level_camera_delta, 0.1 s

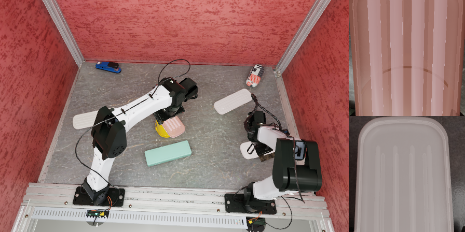R 421 901 367, 54 84 11, 22 -2 -97, 94. L -28 787 466, -18 95 25, 84 1 54, 76. Camera 916, 1 86 51, 100 -1 0

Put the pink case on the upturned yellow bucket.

R500498502500500500501 L500500500500500500486
